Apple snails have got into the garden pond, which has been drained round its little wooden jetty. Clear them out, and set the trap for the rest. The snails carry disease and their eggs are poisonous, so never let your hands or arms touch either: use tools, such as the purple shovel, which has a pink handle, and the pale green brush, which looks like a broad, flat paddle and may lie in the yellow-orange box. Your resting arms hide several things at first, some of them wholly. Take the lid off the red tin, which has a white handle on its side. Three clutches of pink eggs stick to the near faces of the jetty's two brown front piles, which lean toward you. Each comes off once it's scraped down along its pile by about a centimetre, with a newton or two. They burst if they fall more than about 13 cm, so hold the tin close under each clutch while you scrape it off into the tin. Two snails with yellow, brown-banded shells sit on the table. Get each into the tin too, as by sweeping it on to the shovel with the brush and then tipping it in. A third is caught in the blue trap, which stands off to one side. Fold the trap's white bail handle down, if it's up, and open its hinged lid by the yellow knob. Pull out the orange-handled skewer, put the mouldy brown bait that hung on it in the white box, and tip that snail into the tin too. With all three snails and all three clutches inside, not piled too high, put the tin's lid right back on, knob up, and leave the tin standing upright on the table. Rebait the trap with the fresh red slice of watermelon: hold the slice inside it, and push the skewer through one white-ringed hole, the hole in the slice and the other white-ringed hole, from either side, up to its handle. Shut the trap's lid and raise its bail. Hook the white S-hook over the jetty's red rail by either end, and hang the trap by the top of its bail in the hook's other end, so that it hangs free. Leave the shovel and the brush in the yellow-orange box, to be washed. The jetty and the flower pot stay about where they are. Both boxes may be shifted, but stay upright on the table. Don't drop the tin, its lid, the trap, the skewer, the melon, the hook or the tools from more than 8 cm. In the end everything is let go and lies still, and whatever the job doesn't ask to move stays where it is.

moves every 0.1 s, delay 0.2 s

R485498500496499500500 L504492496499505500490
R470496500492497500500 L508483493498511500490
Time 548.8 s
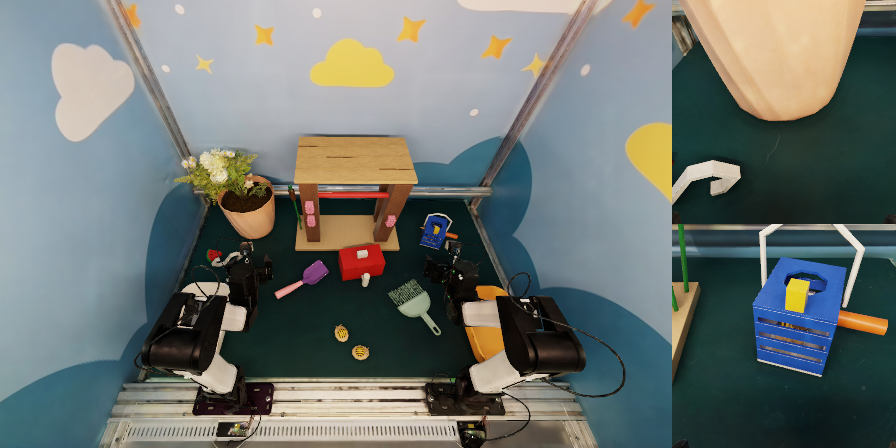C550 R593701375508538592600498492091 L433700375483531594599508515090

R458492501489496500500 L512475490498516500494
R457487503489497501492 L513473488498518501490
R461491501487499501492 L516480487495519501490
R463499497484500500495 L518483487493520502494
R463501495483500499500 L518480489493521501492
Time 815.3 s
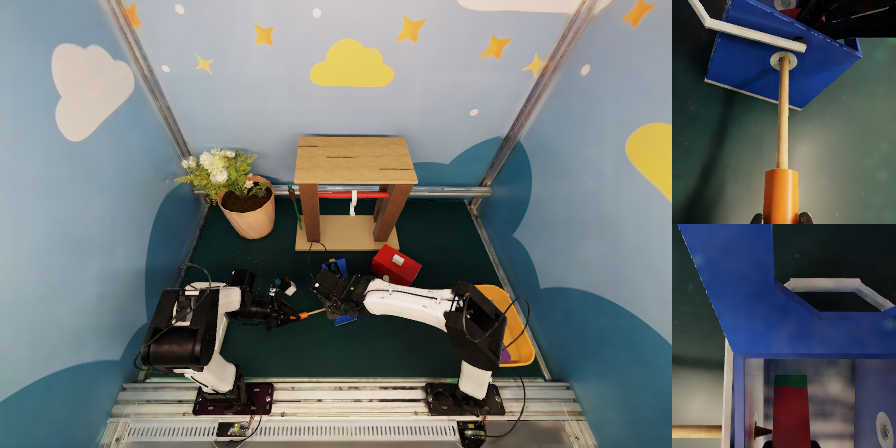C550 R506708336489593536596500529016 L478711330589545503527452416015

L502501501
L502501501
L505500502
L507500502
L507501502
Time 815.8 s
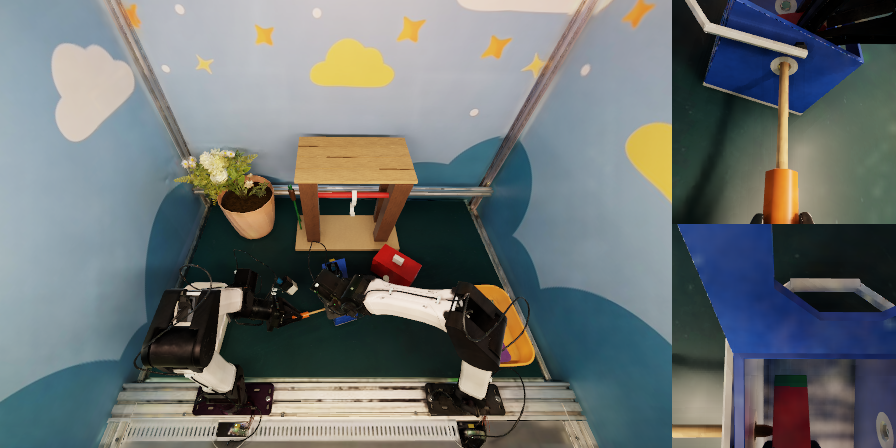C550 R506708336489593536596500529016 L479711330589545503527452417015

L507501503
L508501503
L507501503
L508501503
L508501503
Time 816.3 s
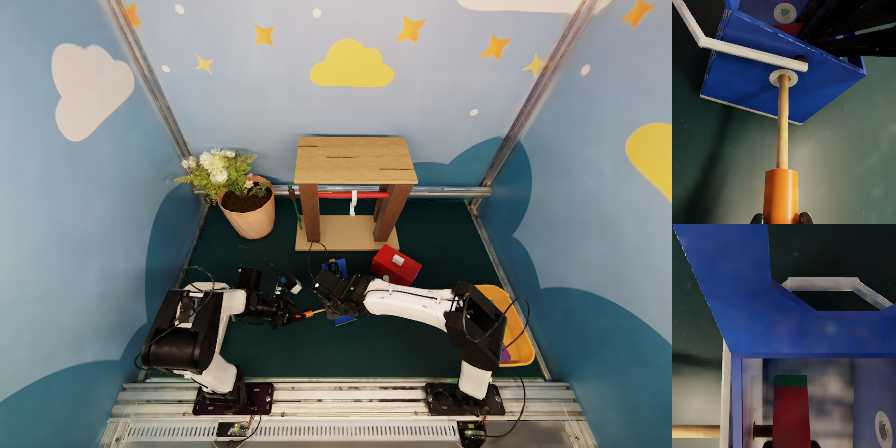C550 R507708336490593536596499529016 L482711331589545503527452417015

L508501503
L508501503
L508501503
L507501503
L507501503
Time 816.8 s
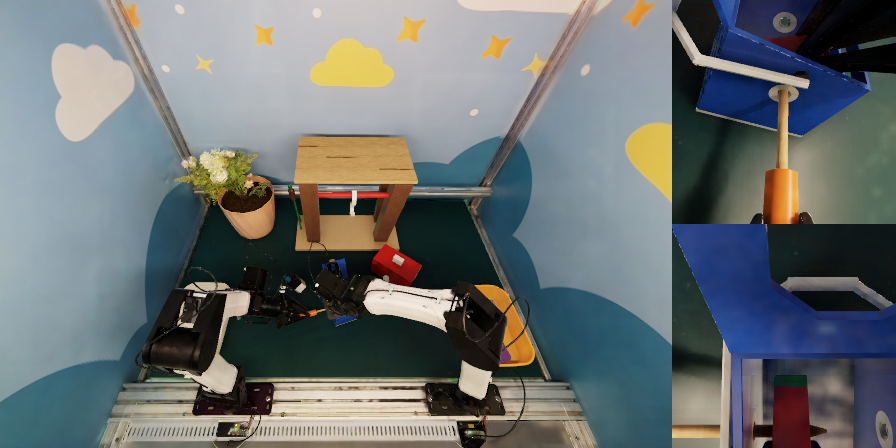C550 R507708335490593535596499529016 L485711332589545503527452417015

L508501503
L508501503
L508501503
L509501503
L508501503
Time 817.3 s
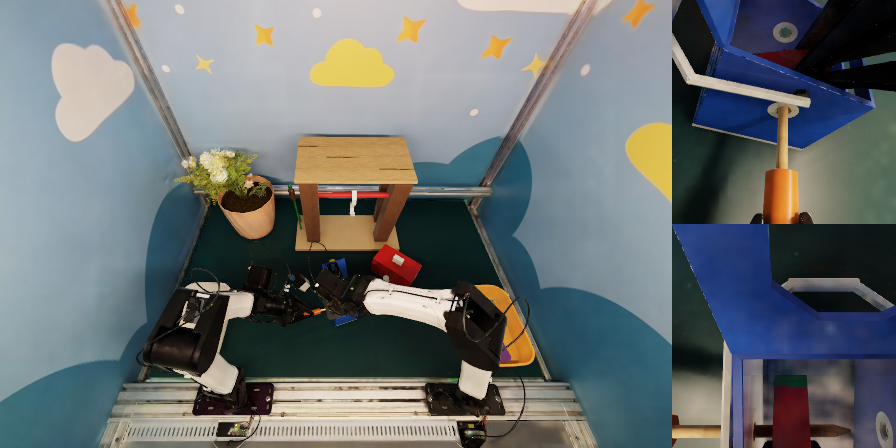C550 R506708336490593536596499529016 L488711333589545503527452417015

L506502502
L503502502
L502502501
L502502501
L502502501
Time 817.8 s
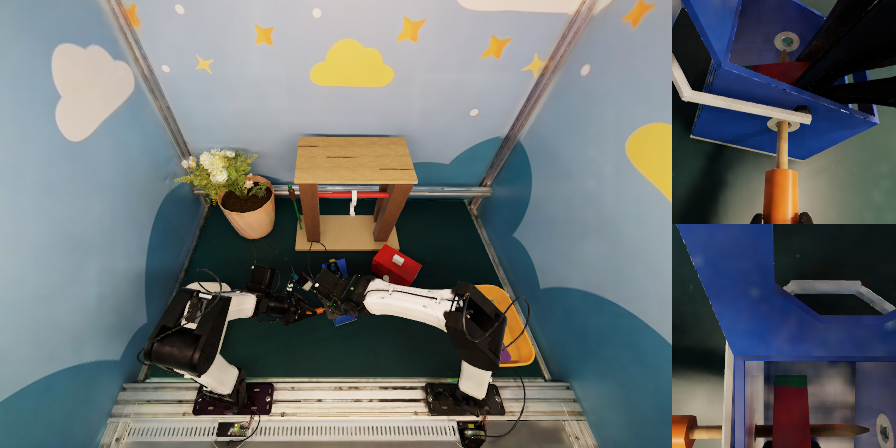C550 R506708336489593536596500529016 L489711333589546504528452417015

L501502500
hold
hold
hold
hold
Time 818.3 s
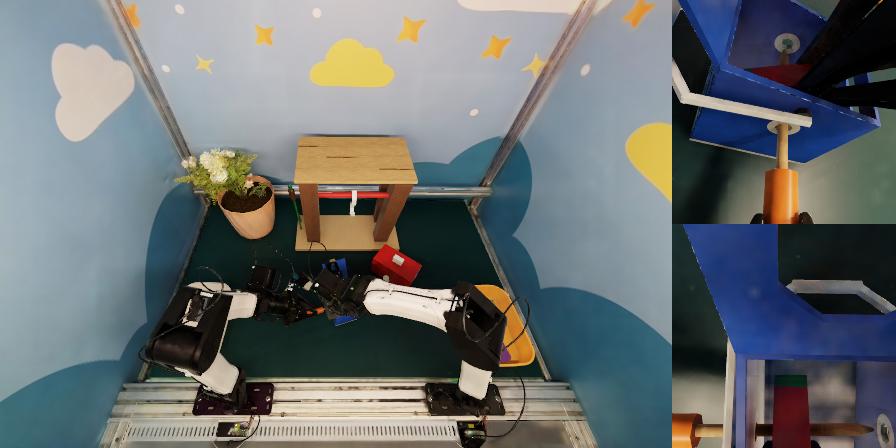C550 R506708336489593536596500529016 L490711334589545503527452417015

hold
R500500499500501500490 L502501500
R500500500500502500490 L505500501500501500490
L506500502
L507500502
L505500502
L504500502
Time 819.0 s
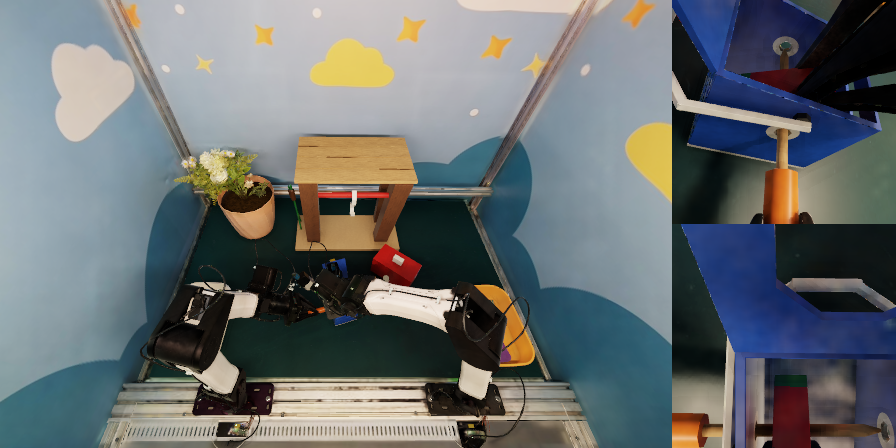C550 R506708336489593536596500529016 L491712334590545503526453416015

L502500502
L502500502
L505500502
L508500503
L508500503
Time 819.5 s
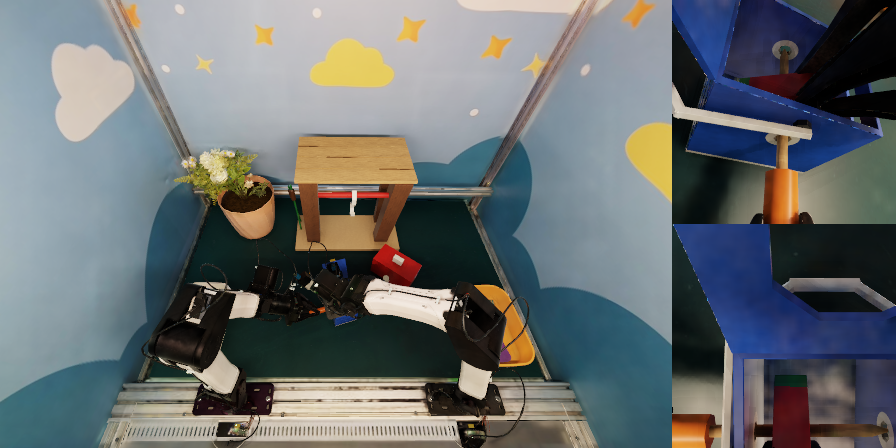C550 R506708335490593536596500528016 L492712334590544503526452416015

L508500503
L508500504
L508500504
L509500504
L509500504
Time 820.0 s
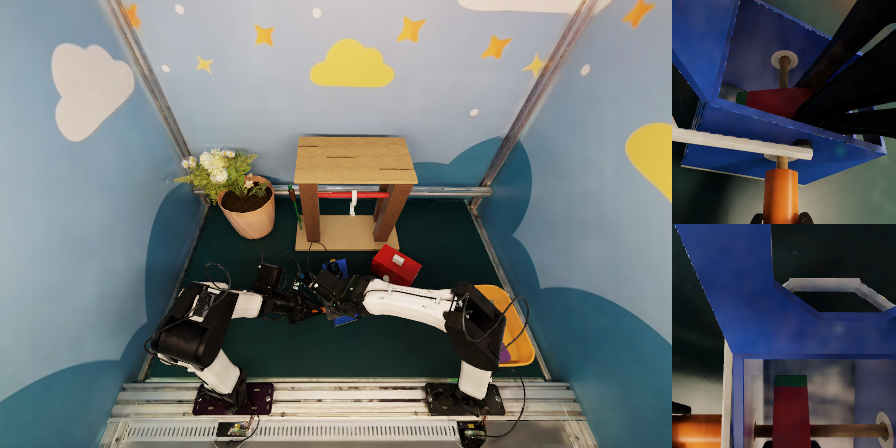C550 R506708335490593536596500528016 L494712335590544502526452416015

L508500503
L508500503
L509500503500500500490
R498500500 L510500504
R500500500500500500490 L500500500
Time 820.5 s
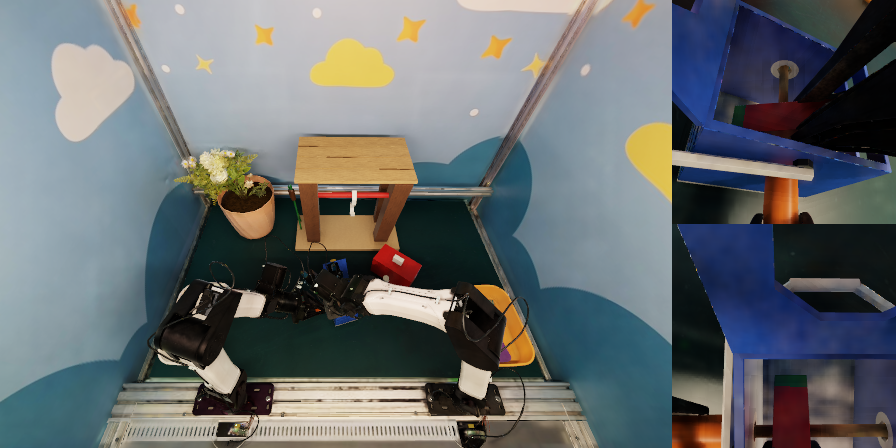C550 R507708336491593536596498527016 L496712335590544502526452416015

R500500500500500500490 L500500500
hold
hold
R505500501 L499500499500500500514
R510500503 L499500499500500500506
R511500502500500500514 L499500499500500500516
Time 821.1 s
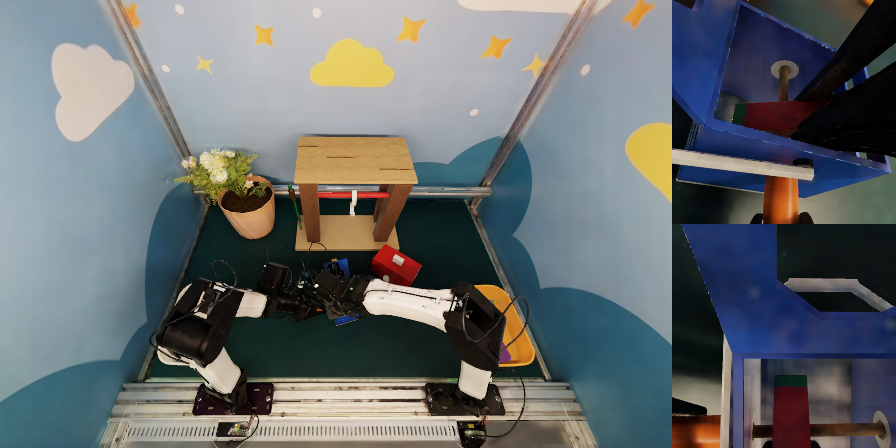C550 R507708336492593537596497527016 L497712336590544502526452416016

R513502498499499499505 L500500500500500500509
R514501497498499498512 L496497500501500500507
R515501494497499497500 L492495501
R516489493497499496500 L482490501
R515478492497499496500 L474483502
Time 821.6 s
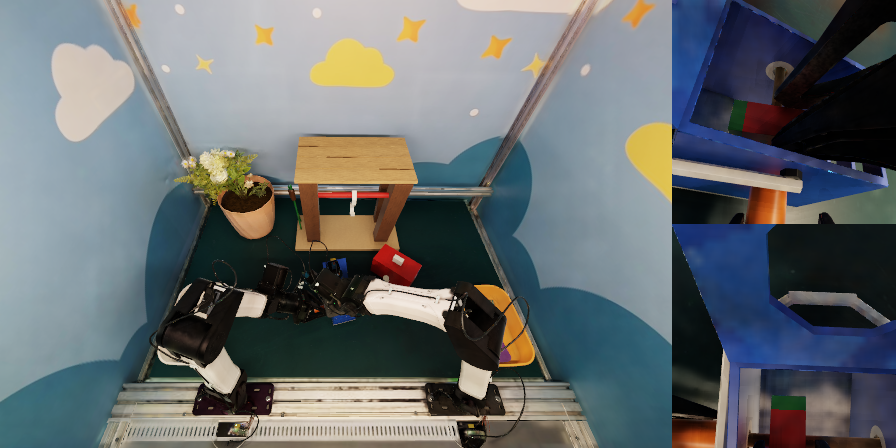C550 R506708338489591539596500527028 L497713335589545501526450417032

R515465492497499496500 L473476512508500498500
R512455494497500497500 L478472520514502497500
R517461488502500499510 L488474528521503497487
R524473480505500499510 L495476532525503497487
R532492474508500498527 L500476536528502497483
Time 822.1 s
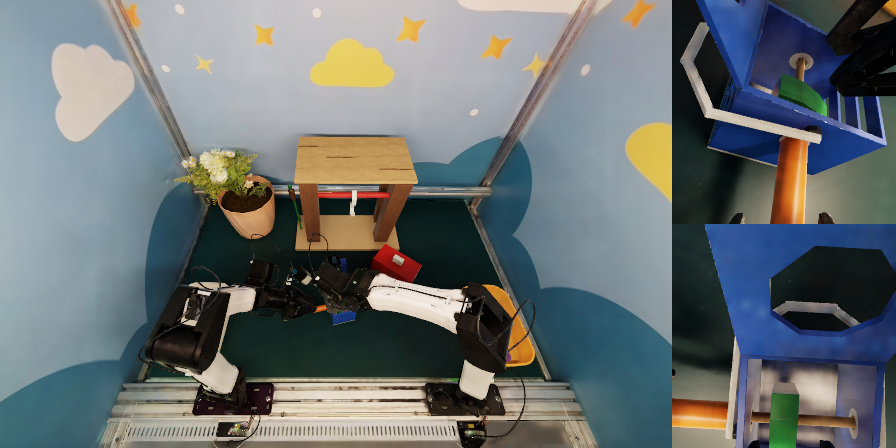C550 R506697338487591540596502527032 L487708339589546507529458414027

R529504474510501498522 L500475543531501497490
R524510478512501500533 L500474549533500497486
R521509483514502501522 L499476551533500498491
R520507483517503504522 L498482539525499499500
R520505482520503506511 L498486528517499499500
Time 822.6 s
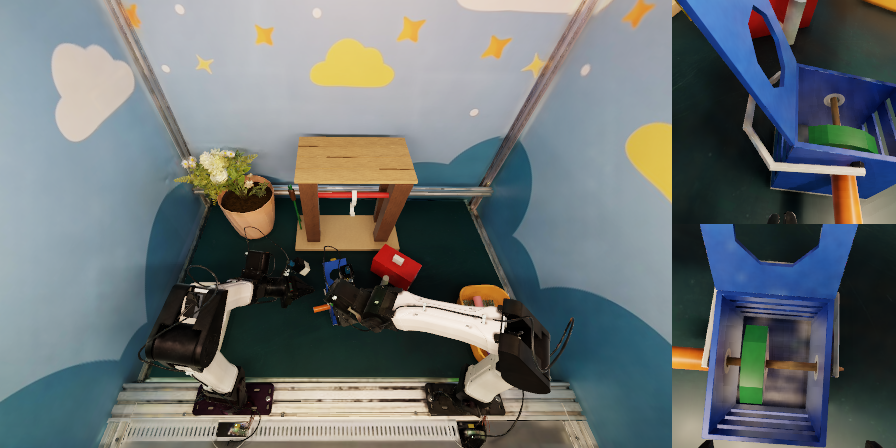C550 R516698328486586550596498529080 L487702350590541517525484405000

R518507483523503507506 L497489518511498500500
R515508485526504508500 L497491515508498500500
R507508492527505509500 L497492514507498500500
R500506497529505510500 L497493513506498500500
R493503504528506511500 L497494512505498500500
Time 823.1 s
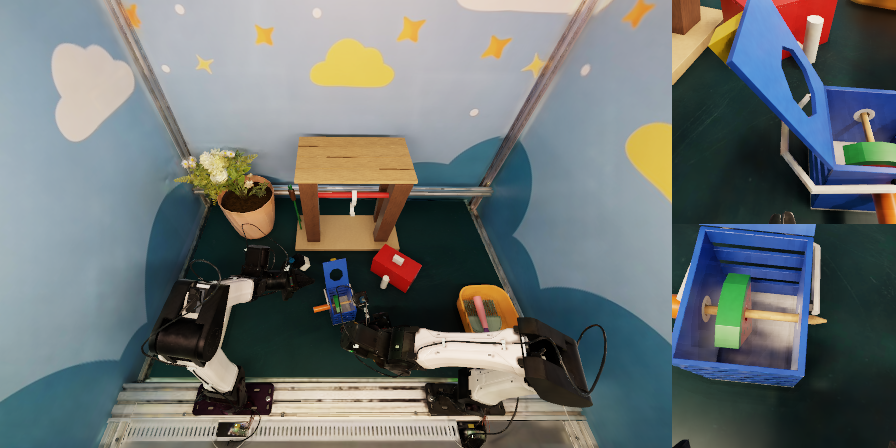C550 R522705318479570569595497532090 L487700354590538521525495403000

R491503507525506510500 L498497508503499500500
R492502507522505509500 L499499504
R496496507516504507500
R498496505514503505500
R499497503512503503500
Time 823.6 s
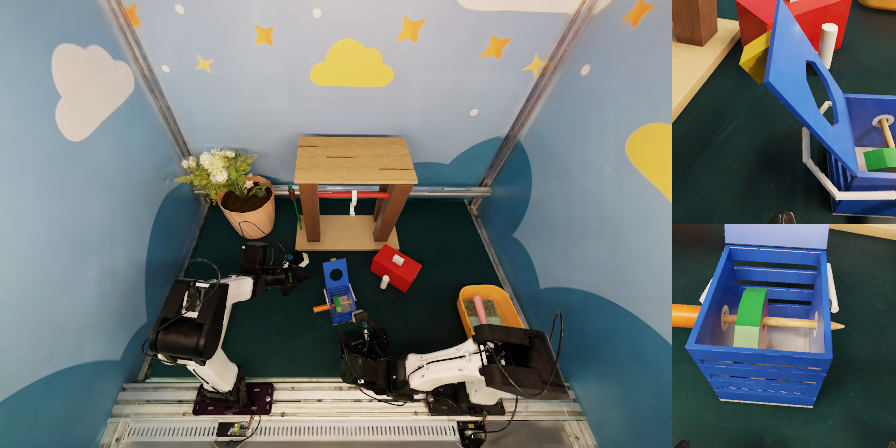C550 R518709318474547585596501529090 L486699358590537524526499404000

R500503501512502501500
R501507500512502499500
R502506501512502500500
R502503501510502500500
R504500501507502500500
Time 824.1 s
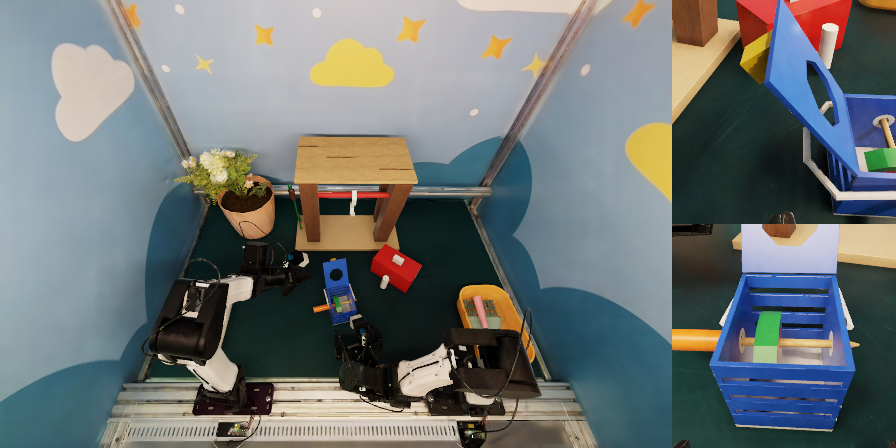C550 R514710319473534590596503528090 L486699358590537524526499404000

R505498501505502499500
R507500500503501497500
R508504499502501495500
R509506499501501494500
R509507499501501494500
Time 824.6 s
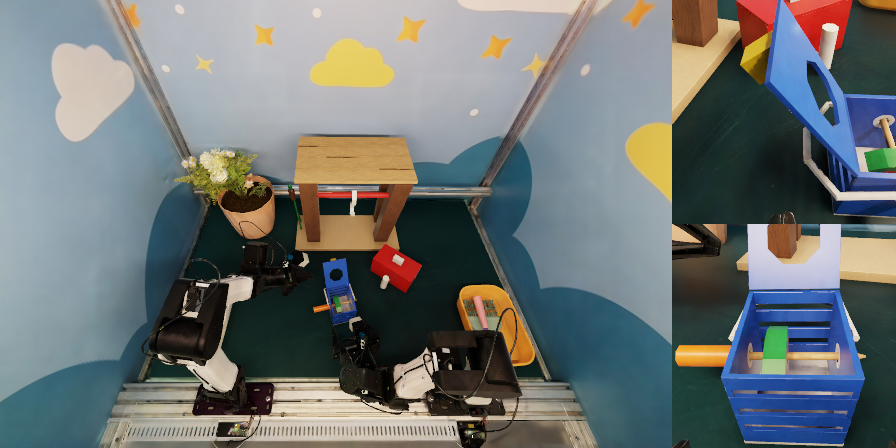C550 R513709320472528592596506527090 L486698358590537524526499404000

R508507499501500495500
R507506499500500495500
R504503499
hold
hold
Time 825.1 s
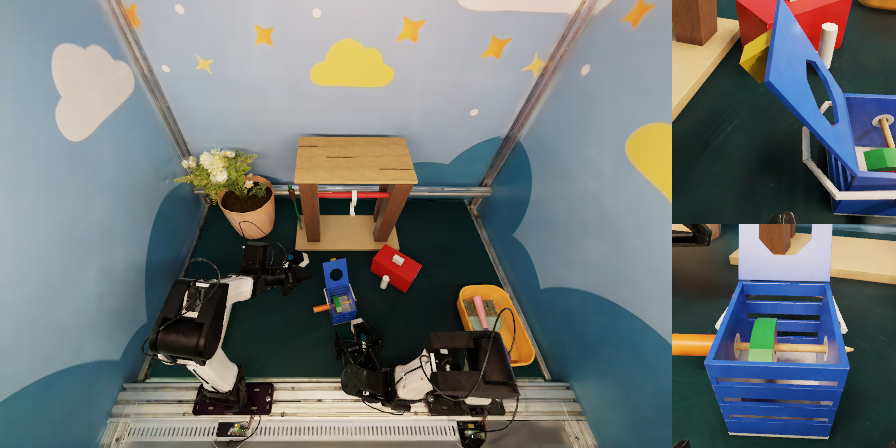C550 R516711319474528592596501527090 L486699357590537524526499404000

hold
R499498500
R498498500
R498497500
R498497500
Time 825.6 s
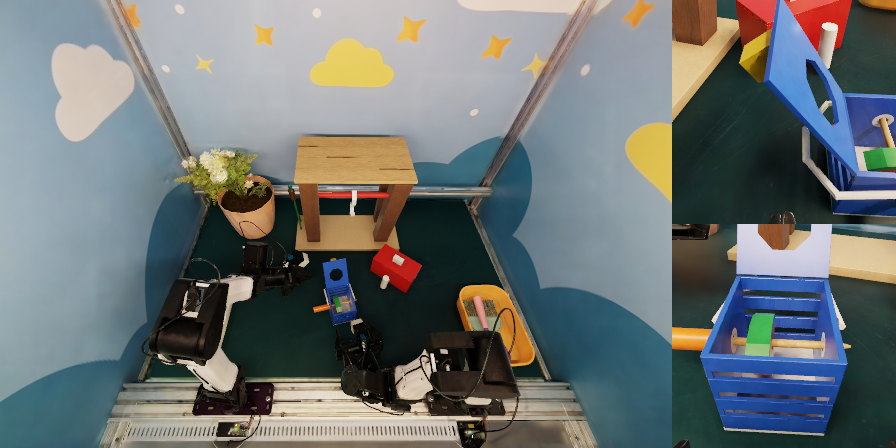C550 R516711319475529592596499527090 L486699357590537524526499404000

R498497500
R498497500
R498497500
R498497500
R498498500
hold
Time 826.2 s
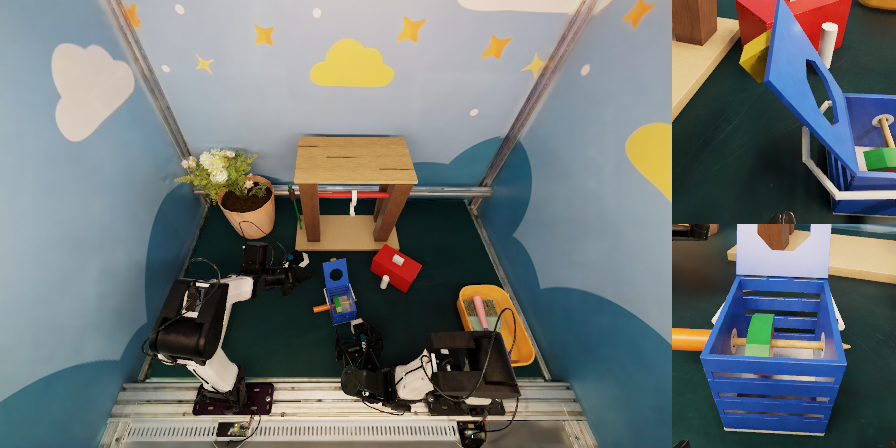C550 R516711319474528592596500527090 L486699357590537524526499404000

hold
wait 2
R494503511500502500500 L509500505
R487505522501503500500 L517501510501501500500
R487506523501503500500 L516500510
R492509518 L511498507
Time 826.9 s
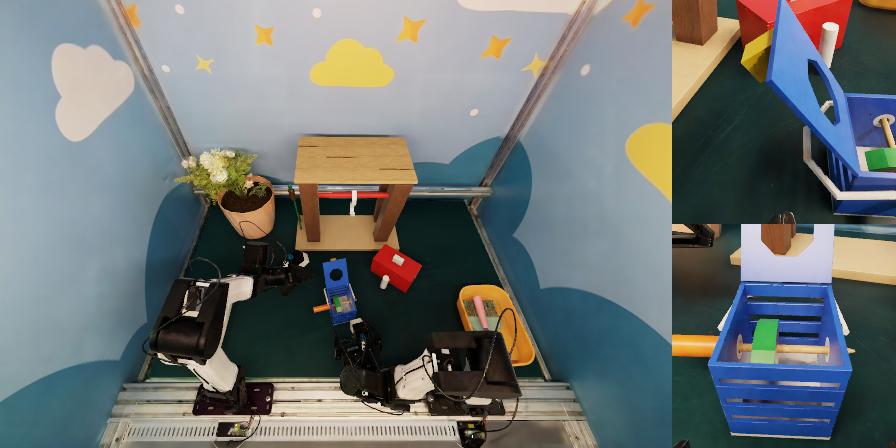C550 R513709321475527593597503526090 L487699359590537524526499403000

R496508508 L504497504
R497507503 L502498503
R497508502499498498500 L502498503
R498508502499499497500 L502498502
R498509502498499497500 L502498502
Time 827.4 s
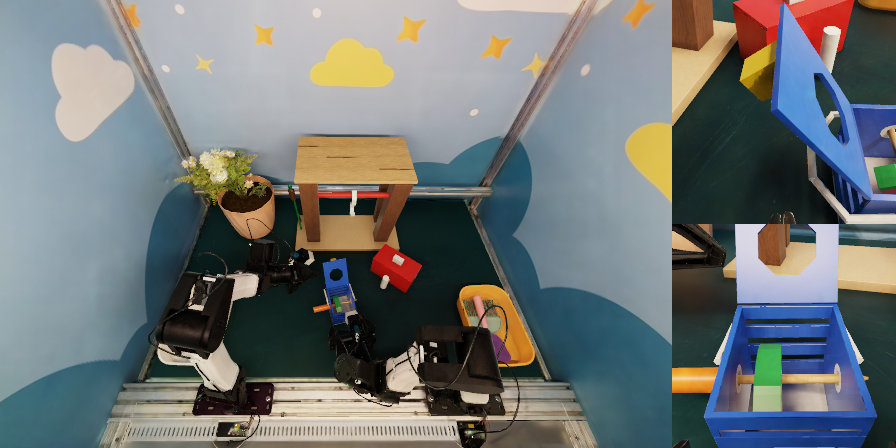C550 R512710325478526594597503522090 L490699360590537523525499403000

R499509502498499497500 L501499501
R500510503499499497500
R500509505499499497500
R498507514
R495505522
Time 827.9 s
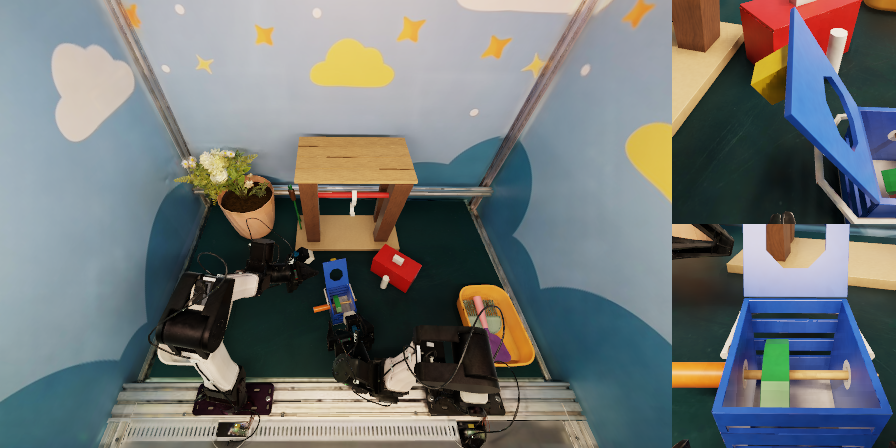C550 R511712325477528593597500524090 L490699361590537524526500403000

R493503523
R492502519
R493498509501498503500
R494497504501498503500
R496497501
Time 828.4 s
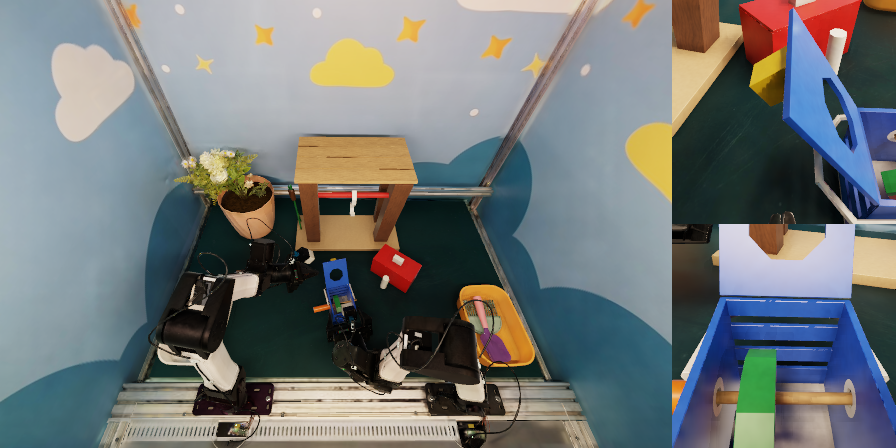C550 R510715333479529593597499523090 L490699361590537524526500403000

R497498501
R499499501
R499499501
hold
hold
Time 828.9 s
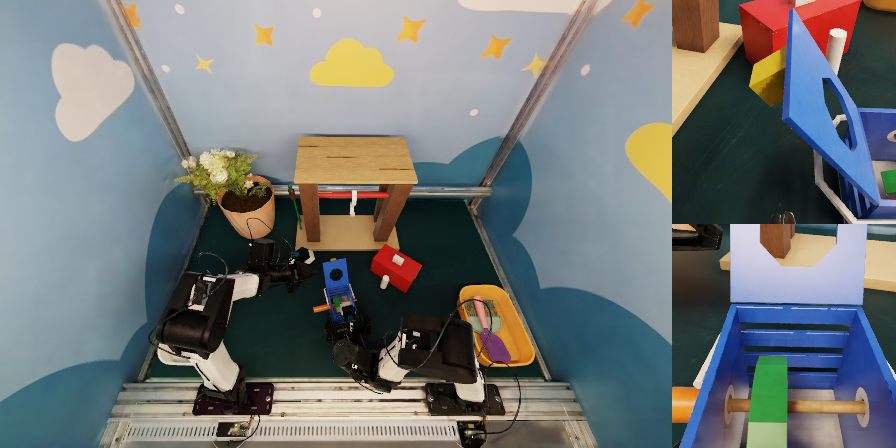C550 R509714333477528593597500524090 L490699361590537524526500403000

R500499501500500500467
R500500501500500500467
R500500500500500500482
R500500500500500500484
R500500500500500500484
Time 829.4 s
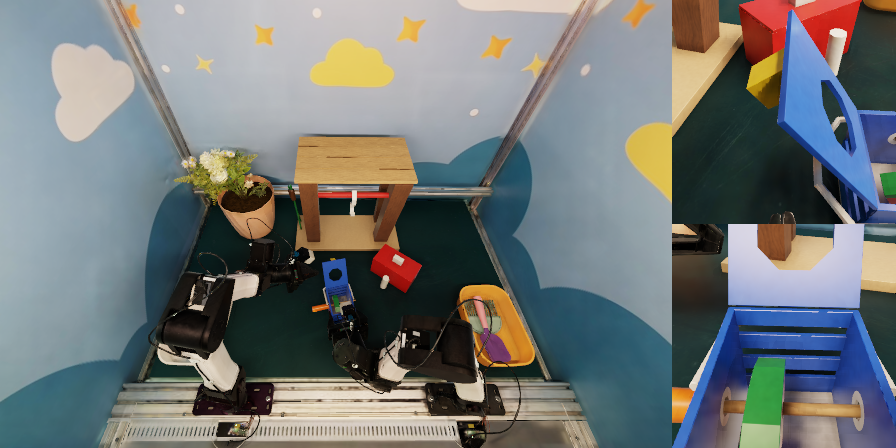C550 R509714333477527593597501524074 L490699361590537524526500403000

R500500500500500500484
L514499502
L529498505
L535498508
L531498513
L517495514500497499500
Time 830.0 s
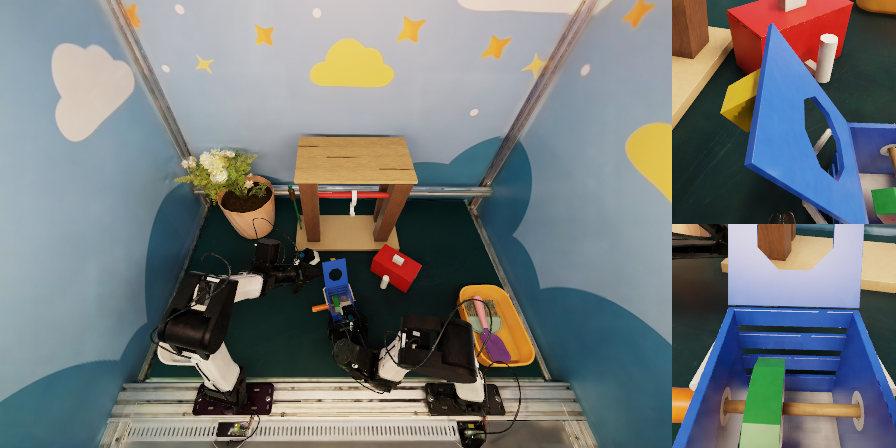C550 R509714333477527593597501524074 L498699359590538521522500403000

L509490509
L506480496501499499500
L506471485501501499500
L508469471502504499500
L509476461501506499500
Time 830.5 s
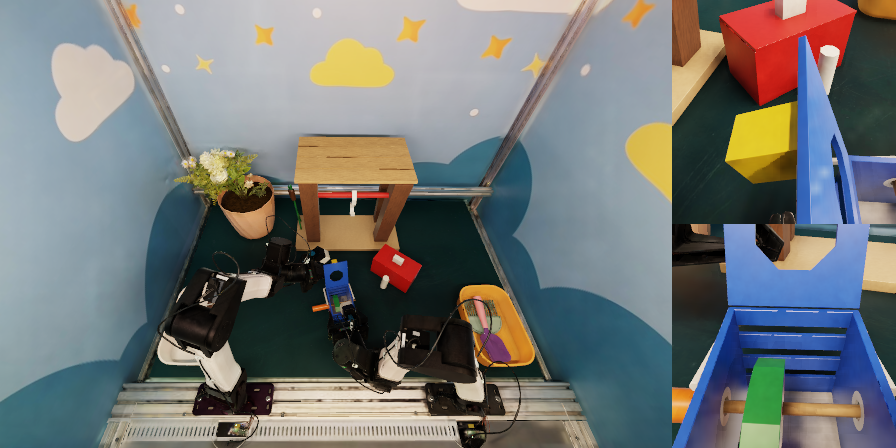C550 R509714333477527593597501524074 L502696359590538522524499403000

L509498457498507500500
L508512458496507501500
L504513471496505501500
L503513480498504500500
L503511486501503499500
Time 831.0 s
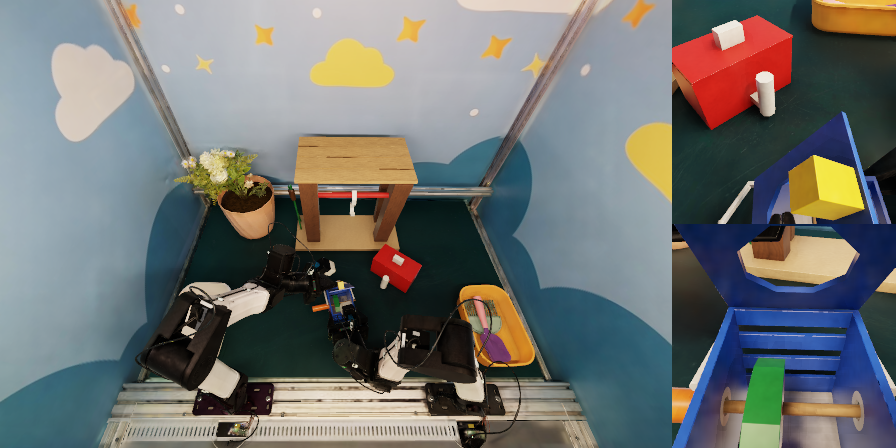C550 R509714333477527593597501524074 L506693343592538513515499401000

L504513486501504499500
L504512488501504499500
L503511494501503499500
L501512497
L501513497
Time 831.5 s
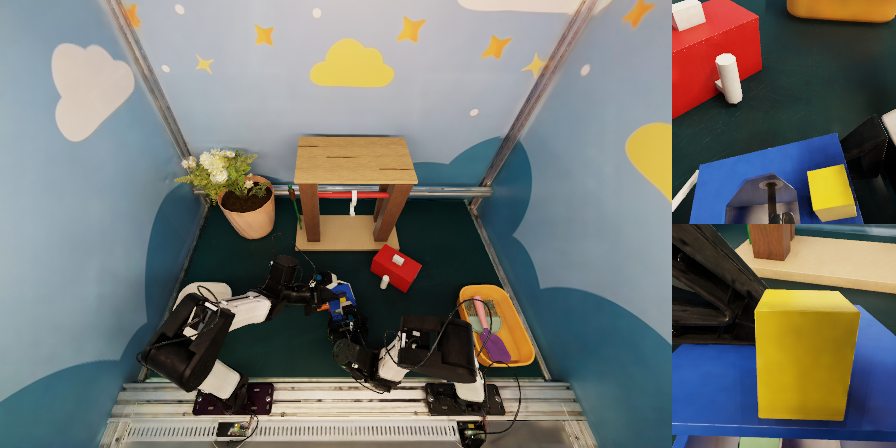C550 R509714333477527593597501524074 L507698339592538510512499401000

L501512496
L501511496501503499500
L501510497501503499500
L501511497500503499500
L500509497
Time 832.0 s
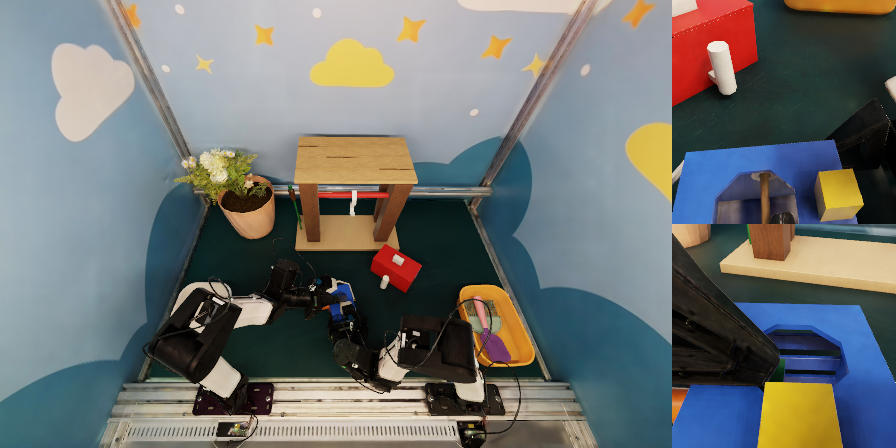C550 R509714333477527593597501524074 L507701338592538510511499401000

L499509497
L499509496
L499509496
L498509497
L498509497
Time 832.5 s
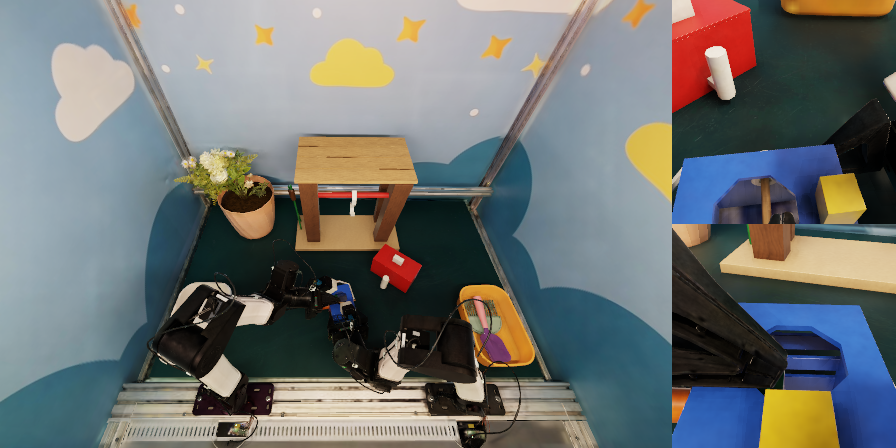C550 R509714333477527593597501524074 L508701338593536509509501400000

L498509497498501502500
L498509496497501502500
L498509497497500503500
L498509497496499503500
L483505495496498503500
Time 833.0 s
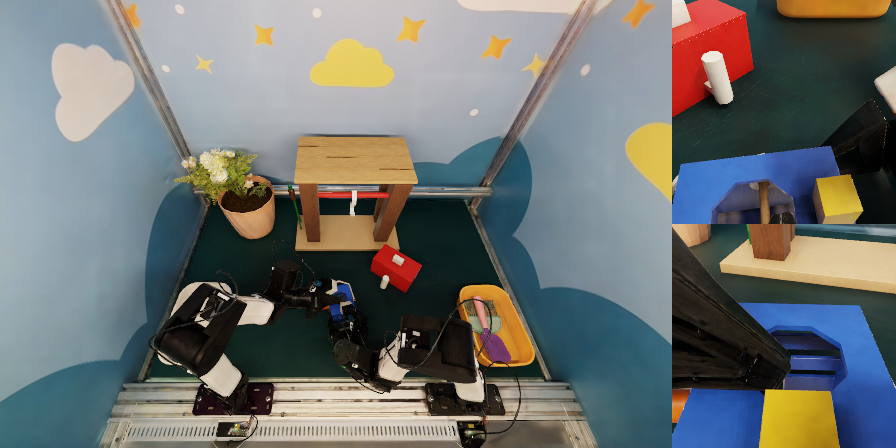C550 R509714333477527593597501524074 L508701338593535508507503400000

L469500493496497503500
L462498490496497503500
L458499496497495503500
L459499502498494502500
L465496505501495500500
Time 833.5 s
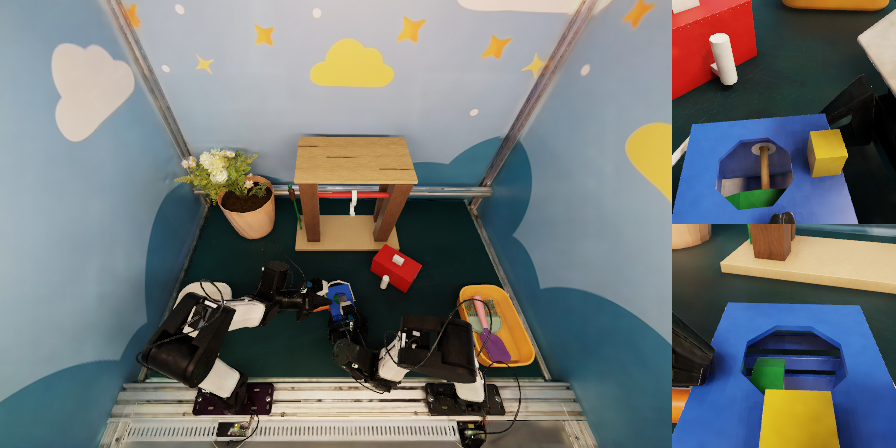C550 R509714333477527593597501524074 L498702336592538511512499401000

L477500514504495498500
L487506522505496497500
L491513531505495497500
L494505527507496496500
L502502532511498496500
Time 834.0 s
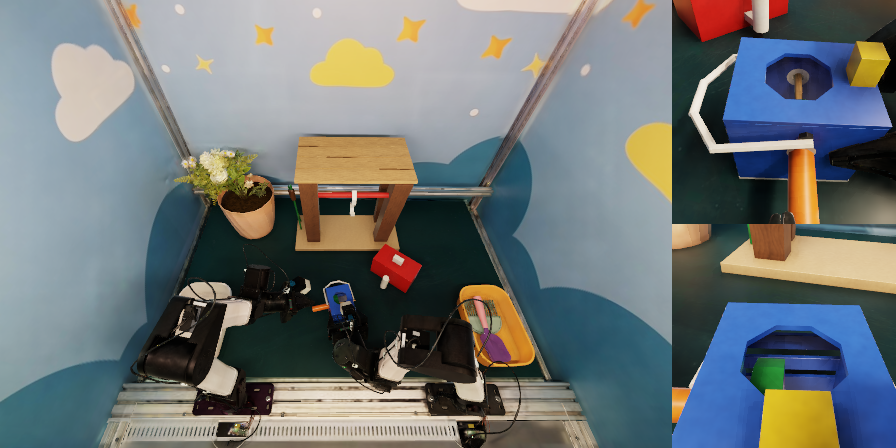C550 R509714333477527593597501524074 L487711340589542517523491403000

L507502537513500496500
L510512542511500496500
L509504536511500496500
L507491528512500496500
L505482522512500496500
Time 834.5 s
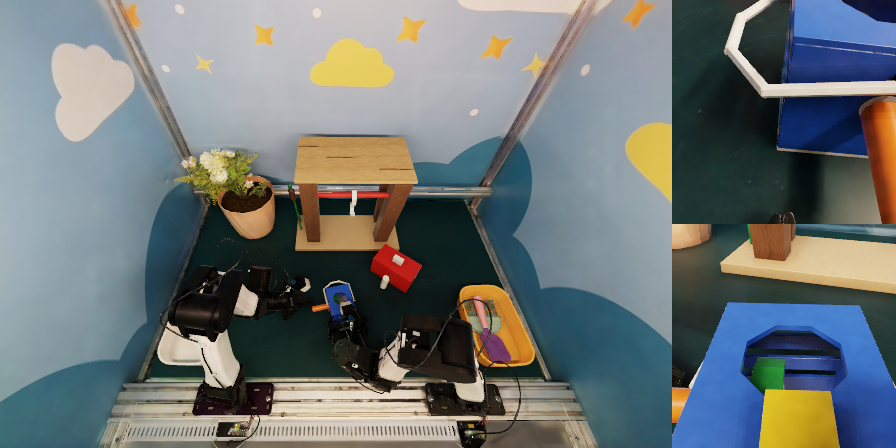C550 R509714333477527593597501524074 L486722347589542519525490404000

L512483520510500497500
L520485519508500498500
L533485521507500498500
L541486523507498498500
L536485525507497498500
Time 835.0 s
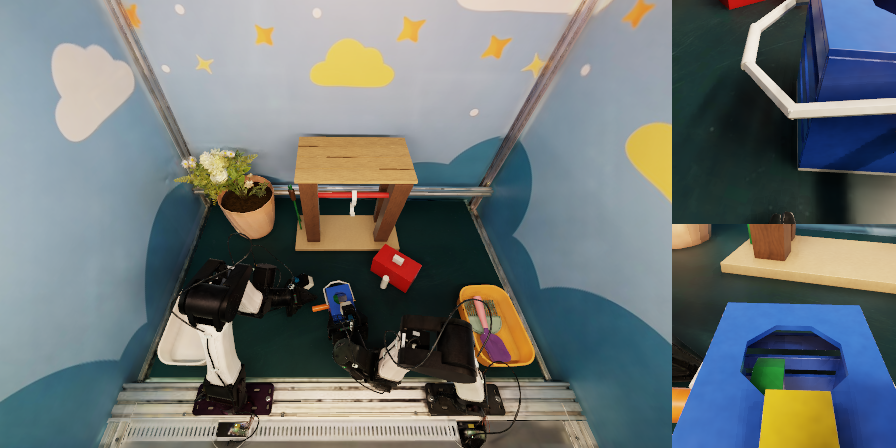C550 R509714333477527593597501524074 L492721349590540518522494403000

L526485524507495497500
L518483522506496497500
L513480519506496496500
L511475518507498496500
L510460515508499496500
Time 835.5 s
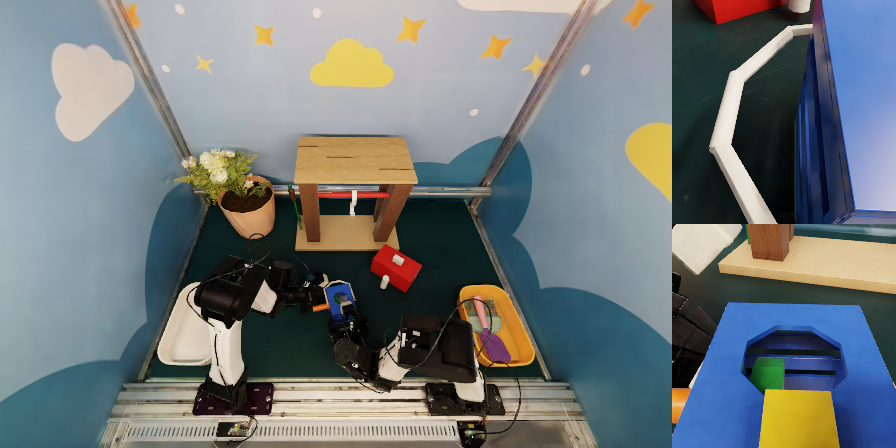C550 R510714334478527594597501523074 L500722352589542519524494403000

L511444514508499496500
L511432511509499496500
L514424509511501494500
L512433501508501495500
L509445493504501496500
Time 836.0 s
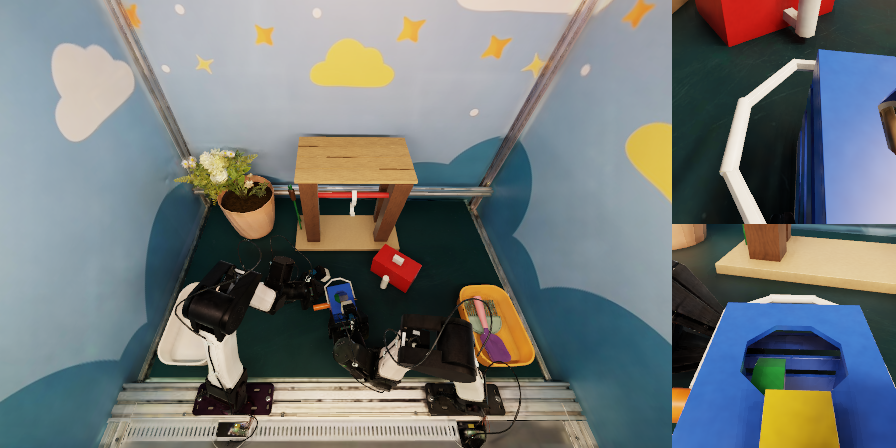C550 R510714334478527594597501523074 L502710354588541522526498403000

L508453487502500497500
L511455480502502496500
L512462479501502496500
L506472484
L502480494
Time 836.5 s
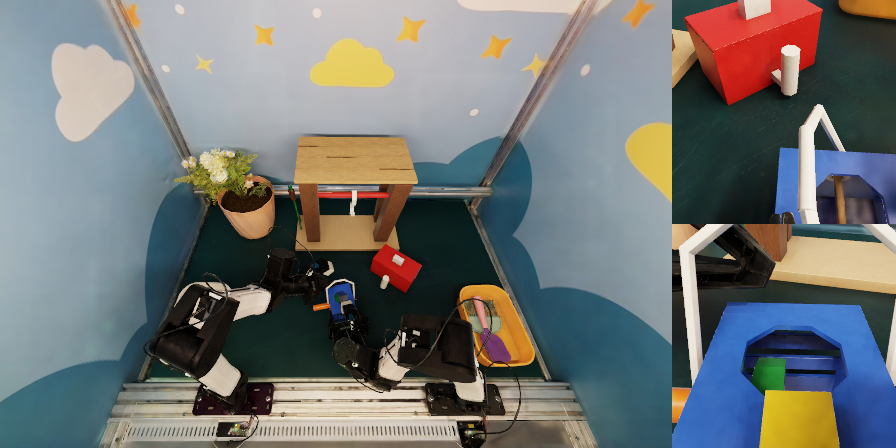C550 R509714334478527594597501523074 L505696348590539521523499403000

L501484500502498498500
L499483504504498498500
L498482505505498497500
L486481506506498497500
L476481507506499497500
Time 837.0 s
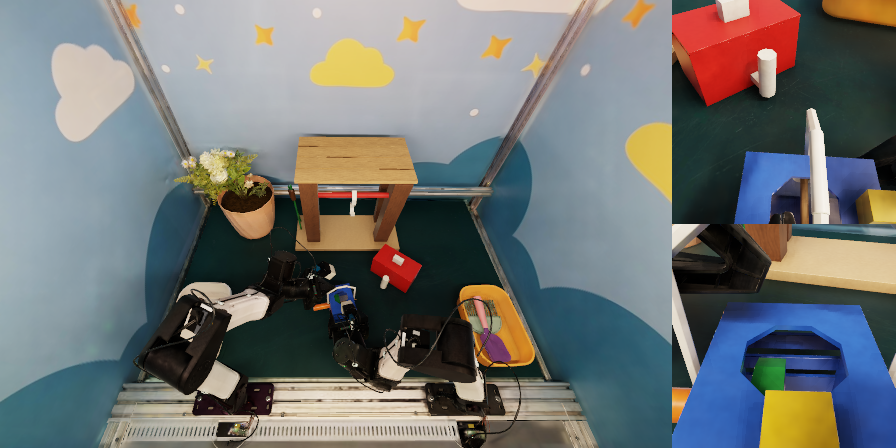C550 R509714334478527594597501523074 L505696345589541520524495403000

L464480503506499497500
L463480497507502497500
L468482491506504497500
L475484489506505497500
L481486489505505497500
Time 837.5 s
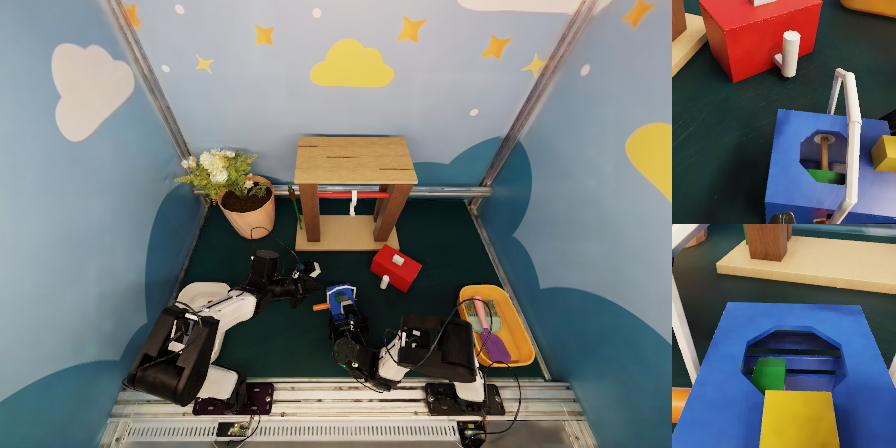C550 R509714334478527594597501523074 L491694346588541525529496404000

L485486489505505497500
L488484492506504496500
L490484494507504496500
L492484495507503497500
L493484496506503497500
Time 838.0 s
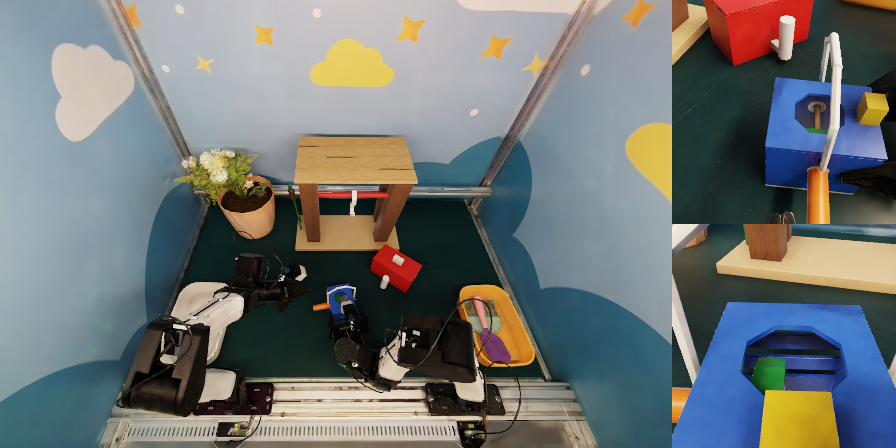C550 R509714334478527594597501523074 L484695342588541523527495404000

L493484497506503497500
L492484498506502497500
L494483499507502497500
L498481501507502497500
L501481502508502497500
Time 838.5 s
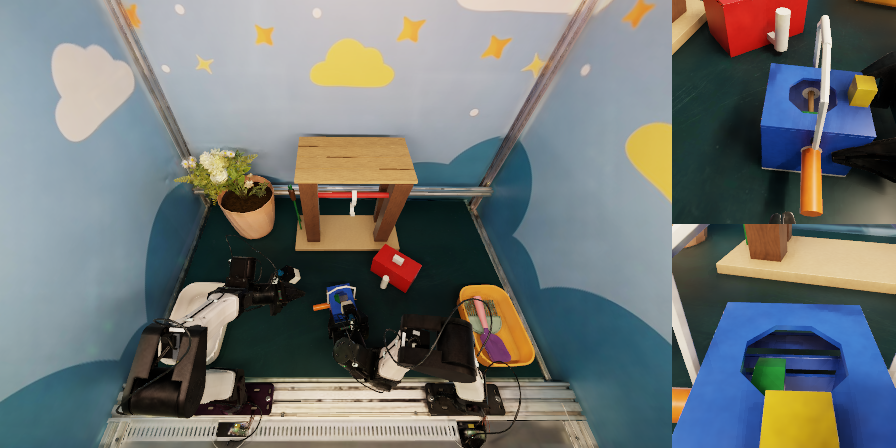C550 R509714334478527594597501523074 L480696340588541522527494404000

L501481503508502497500
L501481504508502497500
L501481504507502497500
L501483504506501497500
L501487505505501498500
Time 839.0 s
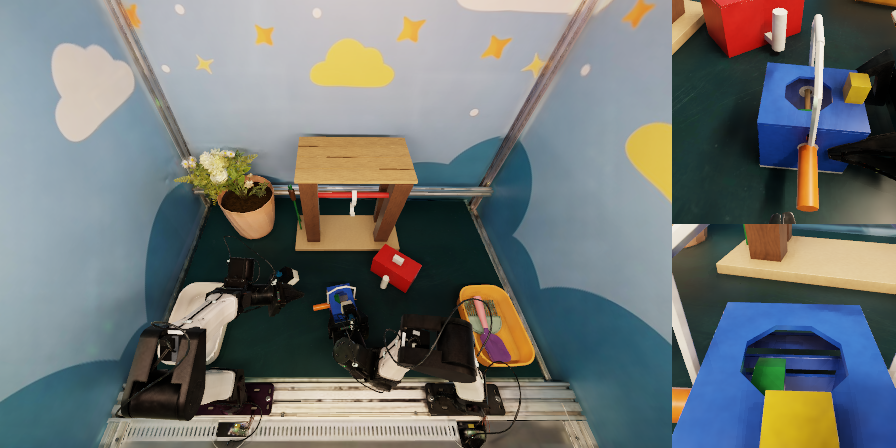C550 R509714334478527594597501523074 L480694340589540522525496403000

L501492504503500499500
L500496503
L500498502
L500499502
hold
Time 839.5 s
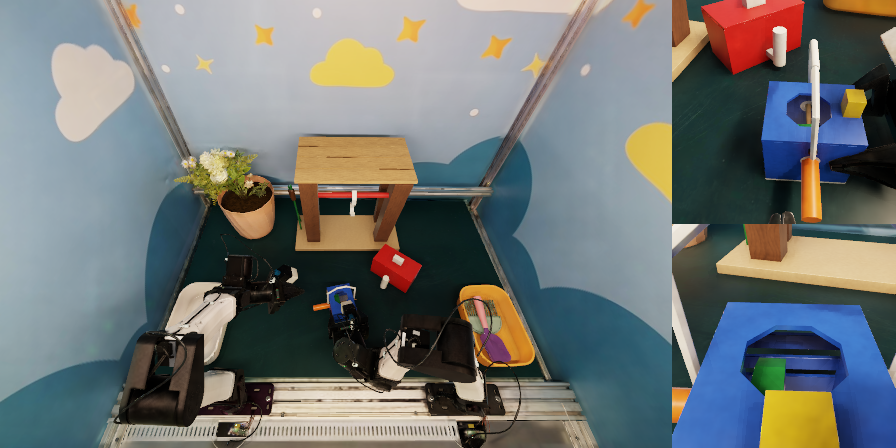C550 R509714334478527594597501523074 L481691340590538522524499403000

hold
hold
hold
hold
R501486502 L490495501498493502500
